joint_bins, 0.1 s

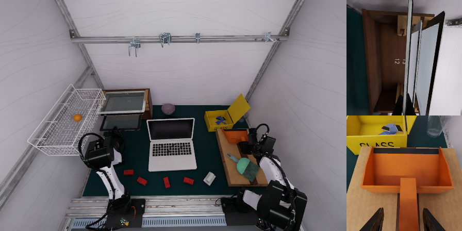R joints -27 66 34 -14 -19 -17, 309 -392 116, 74 1 -67, 1 -100 -1, 49. L joints 17 115 30 85 3 -95, 438 440 124, 97 25 2, -3 3 100, 5. Camera -134 52 890, 66 0 -75, -1 -100 0

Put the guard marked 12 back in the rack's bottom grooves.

123 117 131 125 124 133 136 128 129 130 128 128 128 0
